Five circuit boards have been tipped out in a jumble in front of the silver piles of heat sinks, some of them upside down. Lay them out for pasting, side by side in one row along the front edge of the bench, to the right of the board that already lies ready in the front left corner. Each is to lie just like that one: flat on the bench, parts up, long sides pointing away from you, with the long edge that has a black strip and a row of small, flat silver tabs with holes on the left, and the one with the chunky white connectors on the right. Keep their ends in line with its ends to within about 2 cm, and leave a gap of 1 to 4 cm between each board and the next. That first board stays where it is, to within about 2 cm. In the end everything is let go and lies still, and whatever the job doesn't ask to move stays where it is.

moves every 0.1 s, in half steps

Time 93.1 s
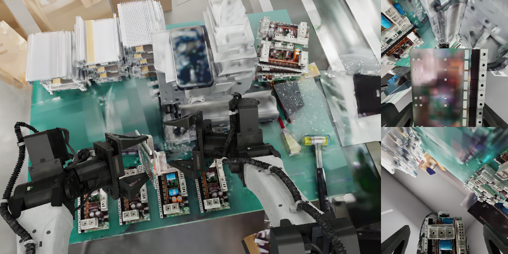C566 R486664313407533517509565425093 L478651301577543547491434575077

L498504502
L498504502
L500504502
hold
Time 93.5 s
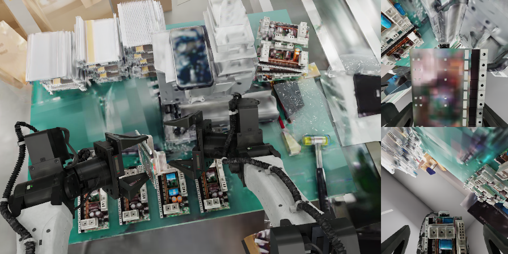C566 R486664313407533517509565425093 L478651301577543547491435575077

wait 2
R485494490500506502500
R470486481500512504500
R472484483502512504500
R470476501506512503500
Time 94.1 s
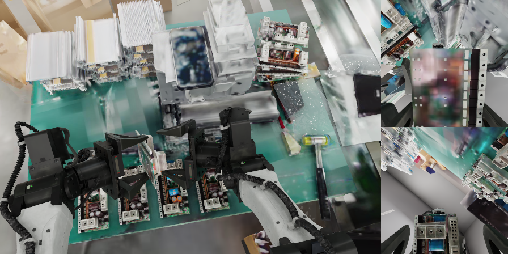C566 R481664307407532517508564423093 L478651301577543547491435575077

R474476516506512503500
R475484512504510500500
R479486508504508500500
R483486510504508500500
